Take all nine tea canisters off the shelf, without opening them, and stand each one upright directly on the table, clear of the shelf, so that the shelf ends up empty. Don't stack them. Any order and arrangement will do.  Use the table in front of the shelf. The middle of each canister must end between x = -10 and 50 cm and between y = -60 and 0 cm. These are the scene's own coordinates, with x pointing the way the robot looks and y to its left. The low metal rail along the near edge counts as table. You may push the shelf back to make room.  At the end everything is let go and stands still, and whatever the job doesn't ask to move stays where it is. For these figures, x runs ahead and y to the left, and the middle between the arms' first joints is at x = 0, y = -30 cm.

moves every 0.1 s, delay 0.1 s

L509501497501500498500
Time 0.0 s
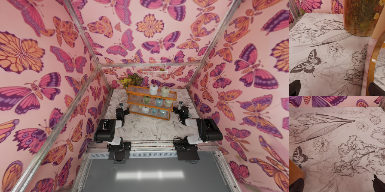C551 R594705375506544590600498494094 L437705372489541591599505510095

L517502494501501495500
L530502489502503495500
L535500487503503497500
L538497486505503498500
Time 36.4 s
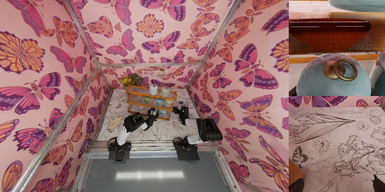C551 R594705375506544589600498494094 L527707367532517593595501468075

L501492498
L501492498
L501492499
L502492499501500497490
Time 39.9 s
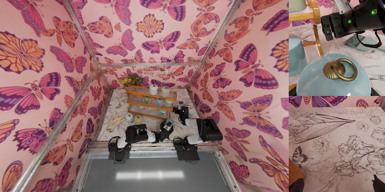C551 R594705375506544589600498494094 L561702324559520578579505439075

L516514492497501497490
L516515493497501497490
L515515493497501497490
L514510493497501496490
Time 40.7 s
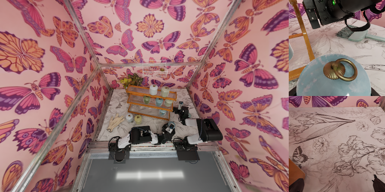C551 R594705375506544589600498494094 L566710321561525576577506436075

L509505496498500495490
L509504496498500495490
L508506496498500495490
L508506497499500495490
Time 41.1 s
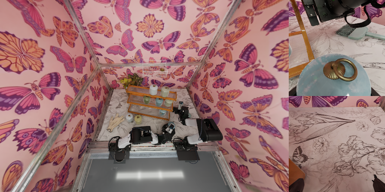C551 R594705375506544589600498494094 L566711321561525575577505436075

L508506497499500496490
L508505496499500496490
L507505496499500497490
L507505496499500497490
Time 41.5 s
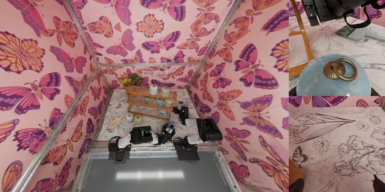C551 R594705375506544589600498494094 L567711321561525575577504436075

L507505496499500497490
L507505496499500497490
L507505496499500497490
L507505496499500497490
L505505497
L502505498
L500505499
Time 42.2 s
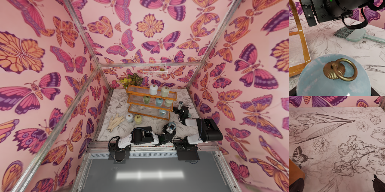C551 R594705375506544589600498494094 L568712321561523576577502437075

L500505499
L500504499
L500504499
L500504499
L500505499
L500504499
L500504499
L500504499
L500505499
R502495496501501501500 L500501499
R504490491502502502500 L500498500
R507480481503502502500 L500498500500500501520
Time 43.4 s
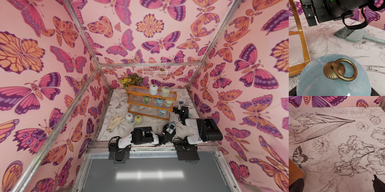C551 R594705375506544590600498494094 L568712321561523576577501437075

R511474473503503502500 L500498500500500501520
R510480475501503501500 L500498500500500501516
R509485472499502501500 L496497497
R508491469496502501500 L493495494
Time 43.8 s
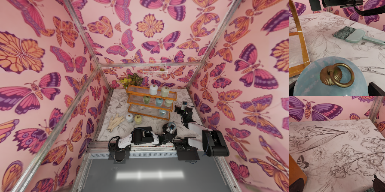C551 R597693369509535593600499491094 L569711320562522576577501437093

R508496470495502501500 L492494493500501501500
R508490467496501501500 L479483488501500500500
R509490462495501501500 L467471484502500499500
R509487458496502500500 L460465494503498497500
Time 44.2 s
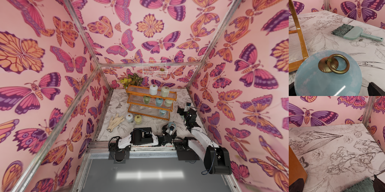C551 R601684360512532594599500488094 L566711317563524574576502435093

R507485460497502500500 L459464506504495495500
R505491465495501500500 L461472516504493496500
R506489468496502500500 L462485529504491499500
R505486469497502500500 L464490539504490500500
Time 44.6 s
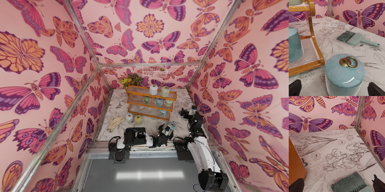C551 R604675348516526595599501484094 L556702315563519575577500436093

R503484471498502500500 L467492542504490500500
R502488477498501500500 L474496543503490500500
R500493483498500500500 L482498542503491499500
R500497487498500500500 L487502541503492500500
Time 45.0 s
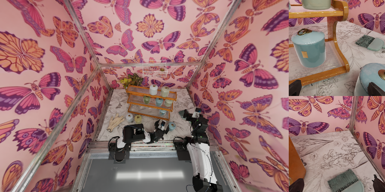C551 R606669340519525595598501480094 L547701328554517582583500445093

R498497491 L492505528502495501500
R498495494 L495509523501496503500
R499495497 L497509520501497503500
R499494498 L497509523501496502500
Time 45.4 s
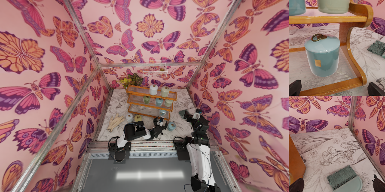C551 R606670338519527594598501480094 L545702337549515586587499451093

R499493498 L495511523501496503500
R499493498 L495510519501496503500
R499493498 L496508515501497503500
R499493498 L496506510501498503500
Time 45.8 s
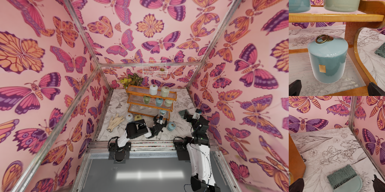C551 R606670338519527594598501480094 L545704343545514588589499454093

R499493498 L495506510500498503500
R499493498 L495507511500498504500
R500495499 L495508513500498504500
R500495499 L495510514500498504500
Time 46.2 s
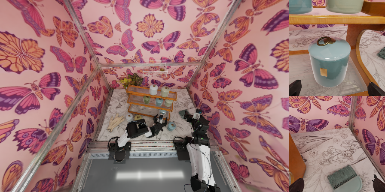C551 R606670338519527594598501480094 L545703345544513589590498456093

R500495499 L495511511500498504500
R499495499 L496509508500499504500
R499495499 L496506505500499504500
R499495499 L496505504500499504500
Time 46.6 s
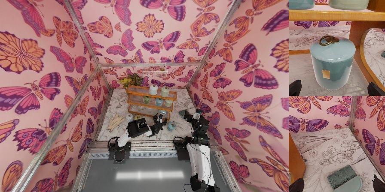C551 R606669338519527594598501480094 L545705347543514589590498457093

R499496499 L496505504500499504500
R499496499 L496505504500499504500
R500497499 L495505504500499504500
R500497499 L495506504500499504500
R499497499 L495506504500499504500
R499497499 L496506504500499504500
R499497499 L496505503500499503500
R500497499 L496506503500500503500
R500497499 L496505503500499503500
R500497499 L496506503500499503500
R499497499 L500505517500499503500
R499497499 L504505531500499503500
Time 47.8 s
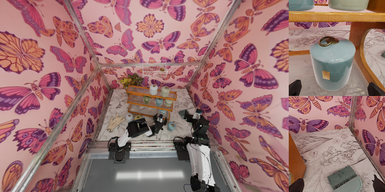C551 R606669338519527595598501480094 L545705348543514589590499457093

R500497499 L503505529500500503500
R500497499 L504508527499500505500
R500497499 L507510521498502506500
R500497499 L510510520498502506500
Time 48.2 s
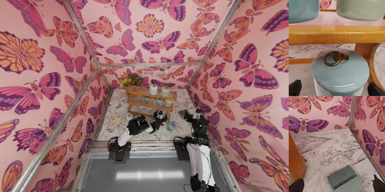C551 R606669338519527595598501480094 L547703357541512590591497459093

R500497499 L505511516499502506500
R499497499 L503513514499501506500
R499497499 L502513512498501506500
R499497499 L502511510498501505500
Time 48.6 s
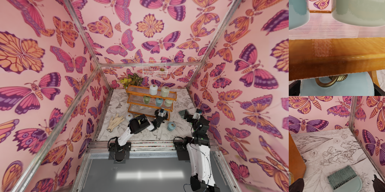C551 R606669338519527595598501480094 L550703362542512590591498458093

R500497499 L500509507499501505469
R500497499 L498510504499500504469
R501497499 L497511502499500505482
R500497499 L497511502499500504484
